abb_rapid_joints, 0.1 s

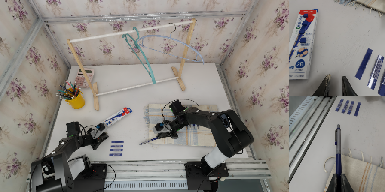R joints 28 93 40 -30 -51 -76, 163 -71 59, -29 72 -63, 94 33 -6, 8. L joints 17 63 10 -19 49 66, 184 229 32, 42 -65 -63, -84 -55 1, 21. Camera -129 -7 923, 54 1 -84, -1 -100 -2
T_ROB_R: MoveAbsJ [27.5,93.2,40.2,-29.8,-51.3,-76.5], vmax, fine, tool0;
T_ROB_R: g_MoveTo 8.3;
T_ROB_L: MoveAbsJ [17.2,63.5,10.4,-19.4,48.7,65.7], vmax, fine, tool0;
T_ROB_L: g_MoveTo 20.7;

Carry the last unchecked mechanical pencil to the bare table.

T_ROB_R: MoveAbsJ [35.4,111.3,62.7,-28.9,-48.7,-71.1], vmax, fine, tool0;
T_ROB_R: g_MoveTo 0.0;
T_ROB_L: g_MoveTo 21.8;
